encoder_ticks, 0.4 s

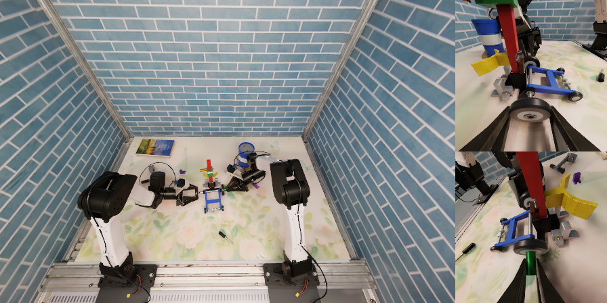R joints 13 132 87 -54 -61 -79, 347 -73 32, -26 84 -48, 94 12 -31, 15. L joints -10 119 39 40 67 37, 323 88 30, 13 -96 -25, -99 -14 1, 56. Camera -53 -58 801, 64 -1 -77, -1 -100 1
2196,3545,3042,1432,1357,1145,15,1933,3402,2495,2505,2811,2467,56

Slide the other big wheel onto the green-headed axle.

2196,3543,3042,1432,1357,1146,13,1905,3412,2502,2545,2788,2431,53
